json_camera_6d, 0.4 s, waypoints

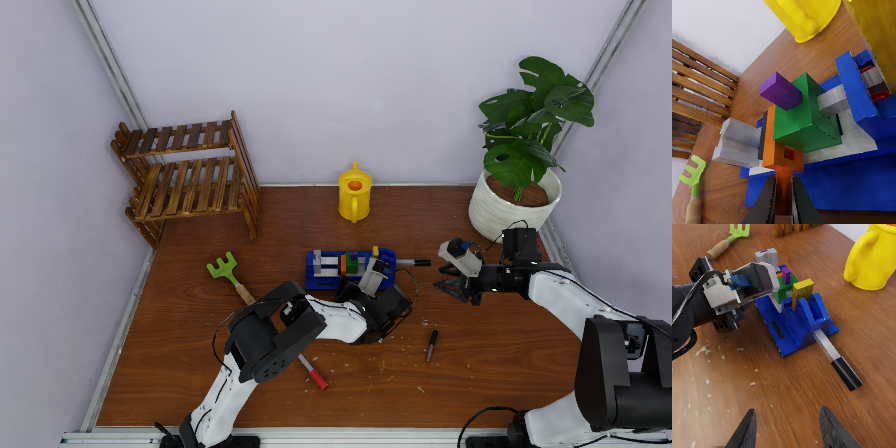R 241 124 864, -75 9 66, 42 -70 57, 44. L 22 143 958, -33 -46 82, 72 45 54, 12. Camera 882, -1 -63 -78
{"right": {"position": [0.241, 0.124, 0.864], "rotation": [-0.512, -0.704, -0.492, 0.418, -0.705, 0.573], "gripper": 0.044}, "left": {"position": [0.022, 0.143, 0.958], "rotation": [0.614, -0.769, -0.179, 0.715, 0.447, 0.538], "gripper": 0.012}}

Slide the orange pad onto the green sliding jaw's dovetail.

{"right": {"position": [0.241, 0.124, 0.864], "rotation": [-0.512, -0.703, -0.494, 0.418, -0.706, 0.572], "gripper": 0.044}, "left": {"position": [0.021, 0.138, 0.961], "rotation": [0.611, -0.770, -0.183, 0.720, 0.445, 0.533], "gripper": 0.009}}
